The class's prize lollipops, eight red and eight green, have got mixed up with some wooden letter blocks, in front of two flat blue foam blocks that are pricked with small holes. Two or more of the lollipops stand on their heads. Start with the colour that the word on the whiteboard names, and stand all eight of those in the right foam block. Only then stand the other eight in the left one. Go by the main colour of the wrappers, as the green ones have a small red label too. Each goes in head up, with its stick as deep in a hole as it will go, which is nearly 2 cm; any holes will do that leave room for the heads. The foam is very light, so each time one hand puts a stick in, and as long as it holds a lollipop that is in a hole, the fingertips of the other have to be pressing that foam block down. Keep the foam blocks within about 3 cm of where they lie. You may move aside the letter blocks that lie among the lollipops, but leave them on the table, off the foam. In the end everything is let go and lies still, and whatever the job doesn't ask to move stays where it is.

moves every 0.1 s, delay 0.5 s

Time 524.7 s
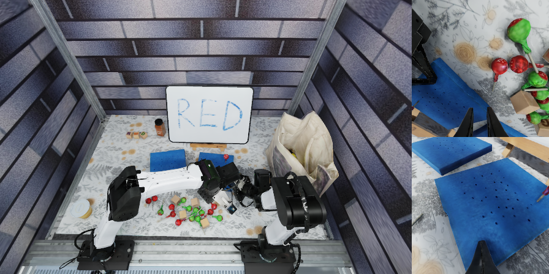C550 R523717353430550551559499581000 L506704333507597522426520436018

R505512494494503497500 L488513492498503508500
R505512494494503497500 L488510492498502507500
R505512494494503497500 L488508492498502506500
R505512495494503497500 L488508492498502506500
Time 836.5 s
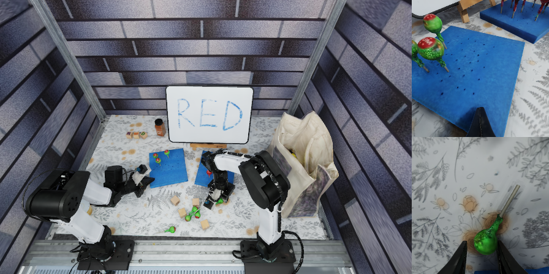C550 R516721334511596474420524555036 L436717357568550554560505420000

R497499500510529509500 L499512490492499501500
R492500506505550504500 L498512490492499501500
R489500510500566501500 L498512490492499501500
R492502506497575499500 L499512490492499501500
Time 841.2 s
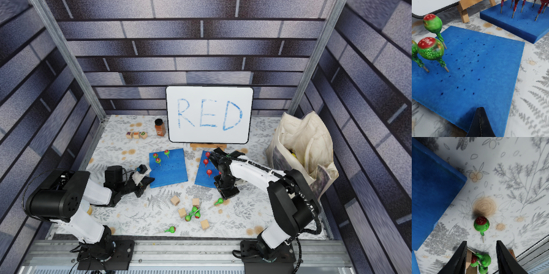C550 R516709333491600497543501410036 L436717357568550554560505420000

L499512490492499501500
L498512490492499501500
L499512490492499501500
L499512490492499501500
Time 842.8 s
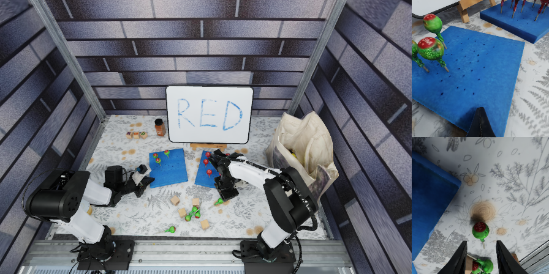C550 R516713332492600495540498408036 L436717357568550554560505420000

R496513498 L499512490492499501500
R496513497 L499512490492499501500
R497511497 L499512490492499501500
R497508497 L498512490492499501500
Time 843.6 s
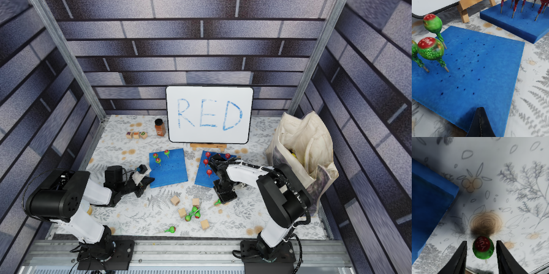C550 R515720333492600495540499409036 L436717357568550554560505420000

R499502498 L498512490492499501500
R499501499500500500464 L499512490492499501500
R500500500500500500464 L499512490492499501500
R500500500500500500475 L499512490492499501500
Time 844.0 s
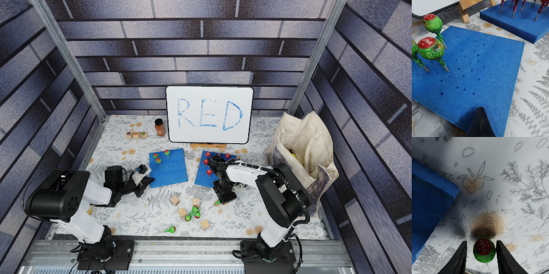C550 R515721333491600496541500409036 L436717357568550554560505420000

R501500500499500500475 L498512490492499501500
R501500500499500500475 L498512490492499501500
L499512490492499501500
L499512490492499501500
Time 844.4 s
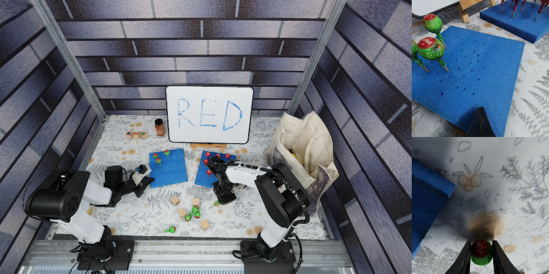C550 R515722332491600496541500409026 L436717357568550554560505420000

L499512490492499501500
L499512490492499501500
L499512490492499501500
L498512490492499501500
L498512490492499501500
L499512490492499501500
L499512490492499501500
L499512490492499501500
L499512490492499501500
L499512490492499501500
L498512490492499501500
R500494500 L498512490492499501500
R500489500 L499512490492499501500
R499474502502499500490 L499512490492499501500
R497461505505498501490 L499512490492499501500
R495456508511493501490 L498512490492499501500
R494457509516489500490 L499512490492499501500
R494465510519485498490 L499512490492499501500
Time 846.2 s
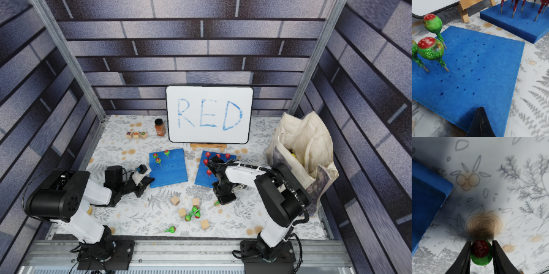C550 R515721331492599494541498409026 L436717357568550554560505420000

R493470513522483497490 L499512490492499501500
R491472519524483497490 L498512490492499501500
R487471524526483497490 L498512490492499501500
R483471529528482498490 L499512490492499501500
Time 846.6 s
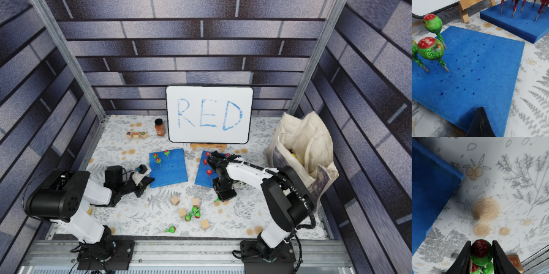C550 R514713332491600497544501410026 L436717357568550554560505420000

R480469532529482499490 L499512490492499501500
R478468535530482500490 L499512490492499501500
R476467537530482501490 L498512490492499501500
R474466538530482502490 L499512490492499501500
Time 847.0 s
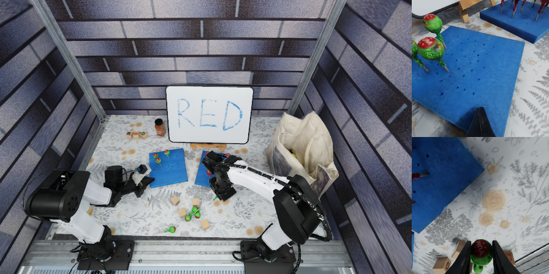C550 R512706333494599510559512420026 L436717357568550554560505420000

R472465539531482502490 L499512490492499501500
R470464540531482502490 L499512490492499501500
R468464540531482502490 L498512490492499501500
R468466540531482503490 L498512490492499501500
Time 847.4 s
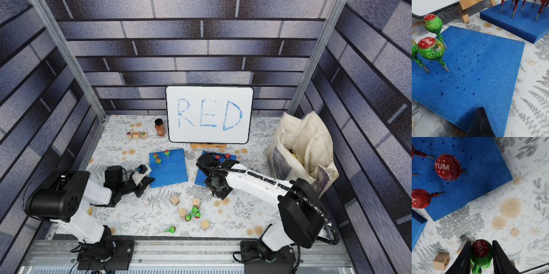C550 R509703338495596527574522436026 L436717357568550554560505420000

R467467540531482502490 L499512490492499501500
R466471540531482502490 L499512490492499501500
R465473539530482501490 L499512490492499501500
R464475540530482501490 L499512490492499501500
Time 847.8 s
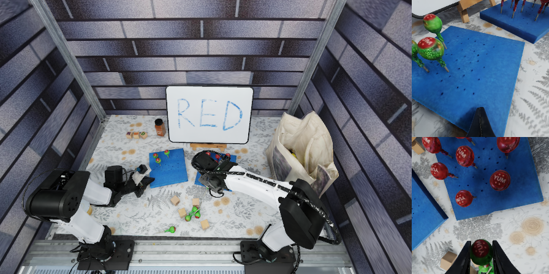C550 R503699346490589544585531457026 L436717357568550554560505420000

R463473540530482502490 L499512490492499501500
R463471541531482503490 L498512490492499501500
R462470542531482504490 L498512490492499501500
R462469542530481504490 L499512490492499501500
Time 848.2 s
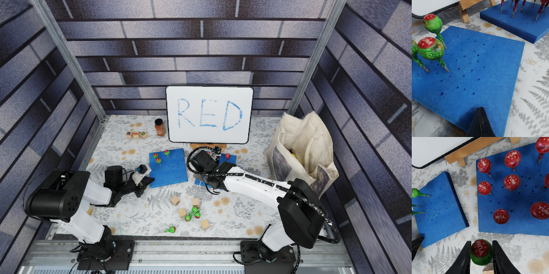C550 R496694355480578559591537481026 L436717357568550554560505420000

R461468542530481505490 L499512490492499501500
R460466541530480505490 L499512490492499501500
R457463542531480506490 L498512490492499501500
R455458543532479507490 L499512490492499501500
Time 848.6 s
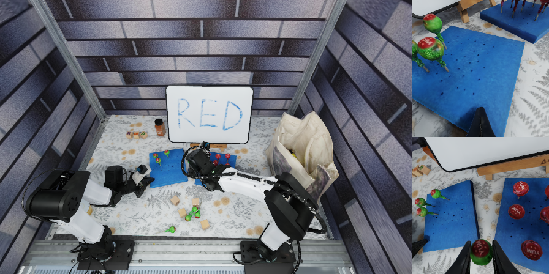C550 R487694364470566569594535508026 L436717357568550554560505420000

R453454544533479509490 L499512490492499501500
R456455541532480509490 L499512490492499501500
R459459536531482509490 L498512490492499501500
R468468526525486509490 L498512490492499501500
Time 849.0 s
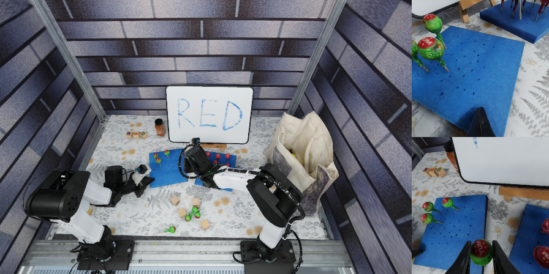C550 R479696375459556572591527531026 L436717357568550554560505420000

R476475518521490509490 L499512490492499501500
R484473511516494509490 L499512490492499501500
R488474510514497510490 L499512490492499501500
R490473509513498510490 L499512490492499501500
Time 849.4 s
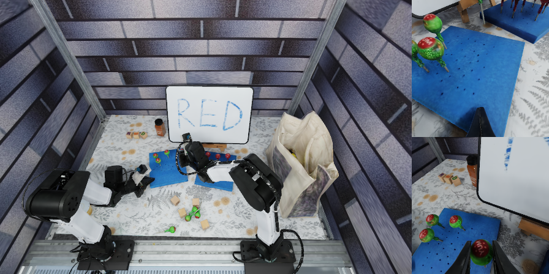C550 R468697387446543572584518552026 L436717357568550554560505420000

R492476509512499510490 L499512490492499501500
R493478508510499509490 L498512490492499501500
R494478508510500509490 L498512490492499501500
R495479507509500509490 L499512490492499501500
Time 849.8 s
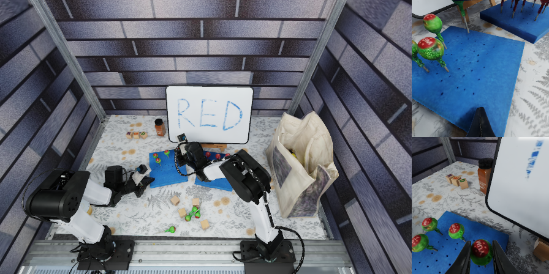C550 R463701391439536570578513561026 L436717357568550554560505420000

R495482507509500508490 L499512490492499501500
R496483506508500508490 L499512490492499501500
R497484506507500507490 L498512490492499501500
R497486505506500506490 L499512490492499501500
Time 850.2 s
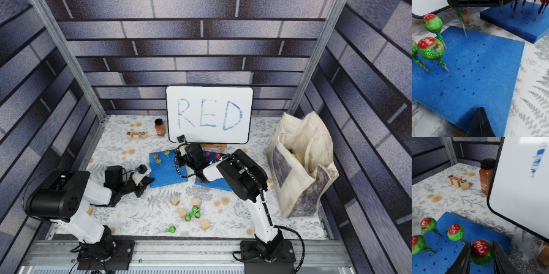C550 R462702391438534571577512562026 L436717357568550554560505420000

R497486504506500506490 L499512490492499501500
R498486504506500506490 L499512490492499501500
R498486504505500506490 L498512490492499501500
R498486504505500505490 L498512490492499501500
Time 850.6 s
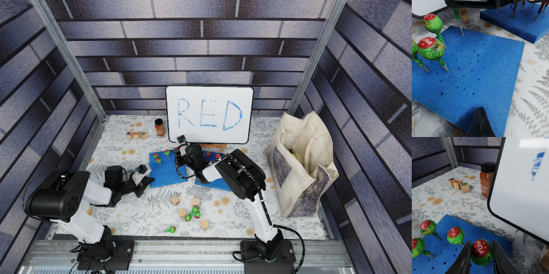C550 R461702392437530571577512563026 L436717357568550554560505420000

R498486503505500505490 L499512490492499501500
R498486503505500505490 L499512490492499501500
R498486503505500505490 L499512490492499501500
R498487503504500505490 L499512490492499501500
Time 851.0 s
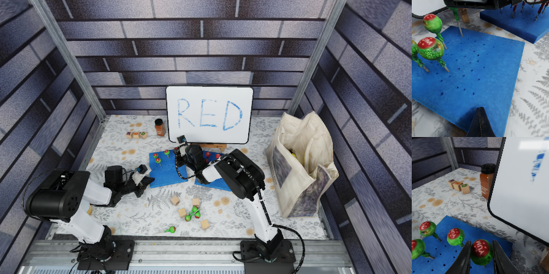C550 R461702392437529572577512563026 L436717357568550554560505420000

R499488502504500504490 L499512490492499501500
R499490501503500503490 L498512490492499501500
R499493501 L498512490492499501500
R500497500 L499512490492499501500
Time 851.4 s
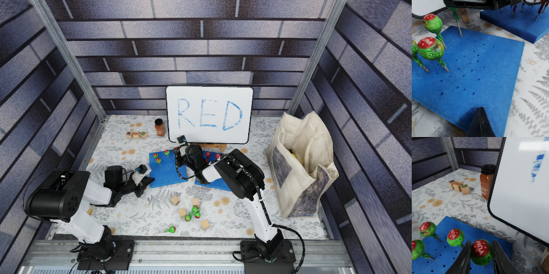C550 R461702393436528572577512563026 L436717357568550554560505420000

L499512490492499501500
L499512490492499501500
L498512490492499501500
R500503499499499498490 L499512490492499501500
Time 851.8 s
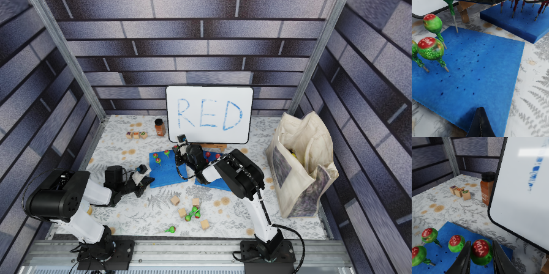C550 R461699393436523573576513564026 L436717357568550554560505420000

R501506499500499495490 L499512490492499501500
R501509498498499495490 L499512490492499501500
R502512498497499494490 L498512490492499501500
R502513498496500494490 L498512490492499501500
R502512498497500495490 L499512490492499501500
R502510498497500496490 L499512490492499501500
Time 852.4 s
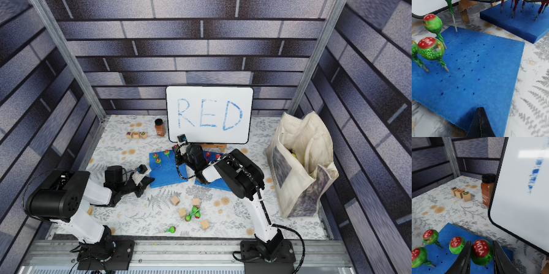C550 R460699393435523573576512564026 L436717357568550554560505420000

R502508499498500496490 L499512490492499501500
R501509499498500496490 L499512490492499501500
R501509500499500497490 L499512490492499501500
R500509500 L498512490492499501500
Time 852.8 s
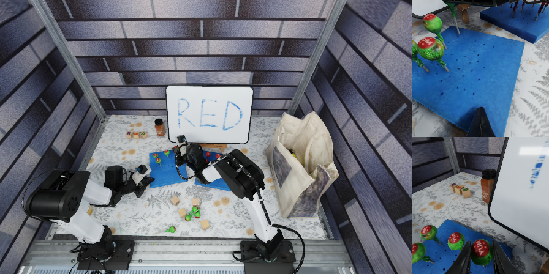C550 R461701393435526572576511564026 L436717357568550554560505420000

R500511501 L498512490492499501500
R499512502 L499512490492499501500
R499513502500500499490 L499512490492499501500
R499515502499501499490 L499512490492499501500
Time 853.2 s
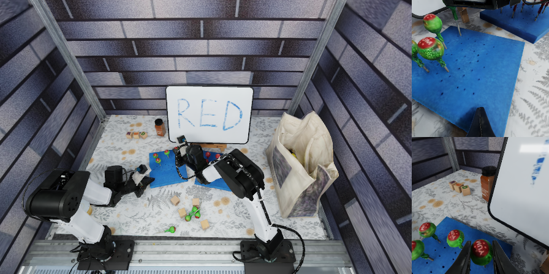C550 R461702393436527572576511564026 L436717357568550554560505420000

R500517502498502500490 L498512490492499501500
R501518502497502499490 L499512490492499501500
R502519502496502499490 L499512490492499501500
R502517501496502499490 L499512490492499501500
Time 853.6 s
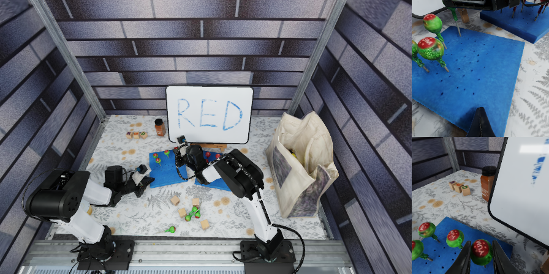C550 R461702393436526572576511564026 L436717357568550554560505420000

R501513501496502499490 L498512490492499501500
R501509500497501499490 L498512491492499501500
R501507500497501499490 L498512490492499501500
R501508500497501499490 L499512490493499501500
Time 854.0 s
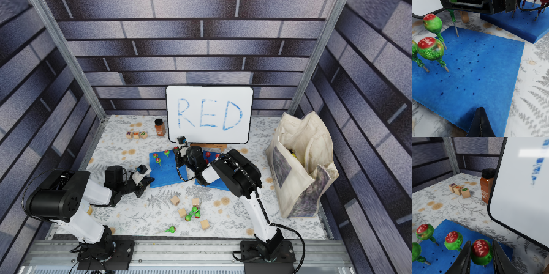C550 R460703394435523573576511564026 L436717357568550554560505420000

R501507500 L499512490492499501500
R500507500 L499512490492499501500
R500507500 L499512490493499501500
R500506500 L499512490492499501500
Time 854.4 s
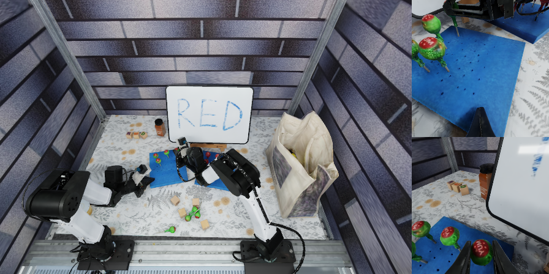C550 R461705394436524573576512563026 L436717357568550554560505420000

R500504500 L498512490492499501500
R500502500 L498512491493499501500
R500502499 L498512490493499501500
L499512490493499501500
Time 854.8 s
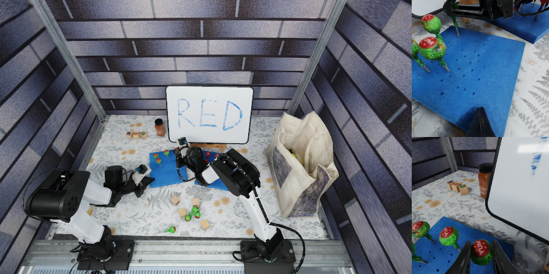C550 R461706394436525573577513563026 L436717357568550554560505420000

L499512490493499501500
L499512490493499501500
L499512490493499501500
L499512490493499501500
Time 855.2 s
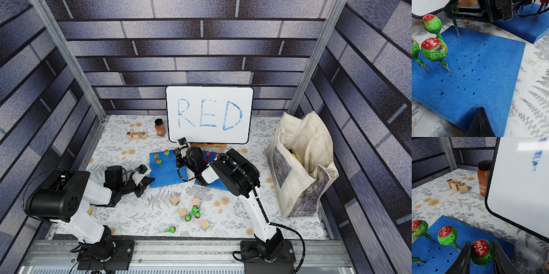C550 R461706394437526573577513562026 L436717357568550554560505420000

L498512490493499501500
L498512491493499501500
L498512490492499501500
R500502500500500499514 L499512490492499501500
R500502500500500499510 L499512490493499501500
R500502500500500499508 L499512490493499501500
R499495501 L499512490493499501500
R499490502503500503500 L499512490493499501500
R498488502504500503500 L498512490493499501500
R500485499504500503500 L498512491493499501500
R503483496503500503500 L498512491493499501500
R509476488502499501500 L499512490493499501500
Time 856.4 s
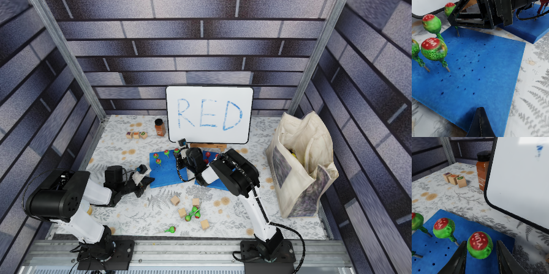C550 R461710393437530572577513562036 L436717357568550554560505420000

R513468479501498500500 L499512490493499501500
R510460469500496497500 L499512490493499501500
R507459464500494494500 L499512490493499501500
R502473467499494493500 L499512490493499501500
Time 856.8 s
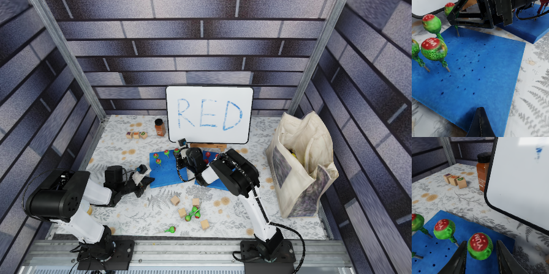C550 R461709393437529572577513562036 L436717357568550554560505420000

R499490461496492489500 L498512490493499501500
R500503456493491485500 L498512491493499501500
R502506457492492485500 L498512490493499501500
R502502455493491484500 L499512490493499501500
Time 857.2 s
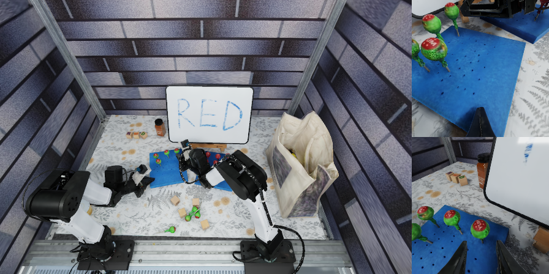C550 R466704387437532571577512562036 L436717357568550554560505420000

R503501454493491484500 L499512490493499501500
R505503457494492484500 L499512490493499501500
R506506455493492483500 L499512490493499501500
R507508454493492482500 L499512490493499501500
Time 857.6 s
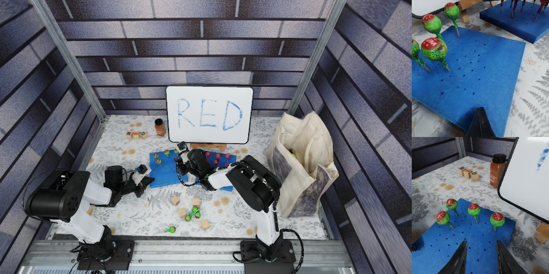C550 R465699376435540565573507568036 L436717357568550554560505420000

R508507458493492484500 L498512490493499501500
R508505457494492484500 L498512491493499501500
R508502456494492483500 L498512490493499501500
R506500460495493485500 L499512490493499501500
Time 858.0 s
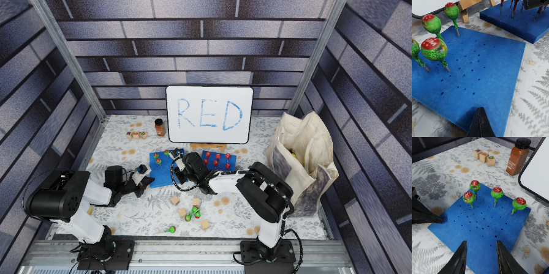C550 R464698364435552556566502575036 L436717357568550554560505420000

R504497459495492485500 L499512490493499501500
R505497459495492485500 L499512490493499501500
R506497462495493486500 L499512490493499501500
R507498460495493485500 L498512490493499501500
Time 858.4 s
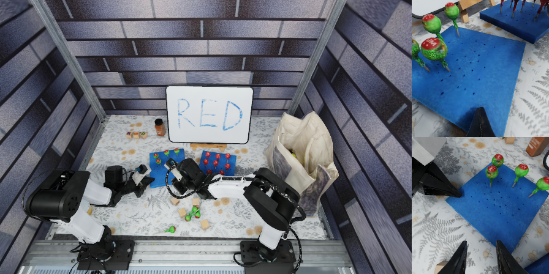C550 R464702350440566545559498581036 L436717357568550554560505420000

R508499459495493485500 L498512490493499501500
R507498462495494486500 L498512490492499501500
R508501460494494485500 L499512490492499501500
R509504460494494484500 L499512490493499501500
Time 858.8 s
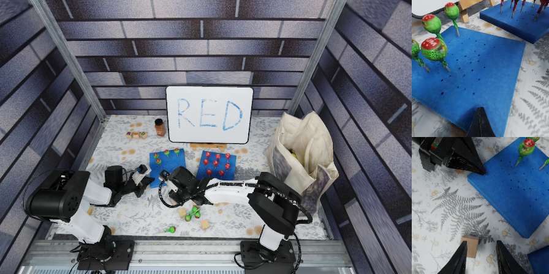C550 R464704337447577535550495586036 L436717357568550554560505420000

R509507462494495484500 L499512490493499501500
R511511465494496484500 L499512490493499501500
R512510471495497486500 L499512490493499501500
R511507476496498488500 L498512490493499501500
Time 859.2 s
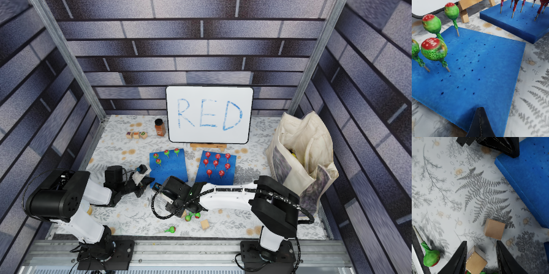C550 R463705325455585526541493591036 L436717357568550554560505420000

R509504479496498490500 L498512491492499501500
R508503483497499491500 L498512491493499501500
R507502486497499493500 L499512490493499501500
R507502487497499493500 L499512490493499501500
